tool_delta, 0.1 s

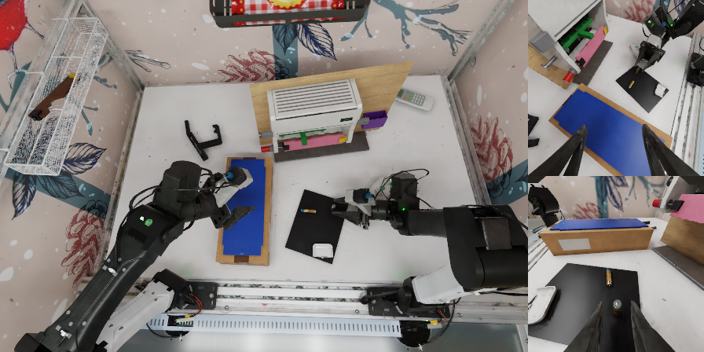R 145 809 242, -94 30 19, 20 0 98, 35. L -104 655 227, 67 64 36, 48 0 -88, 71. Camera 853, -7 92 39, 100 8 0

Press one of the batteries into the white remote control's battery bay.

R496499500499498501499 L501499499500501500501
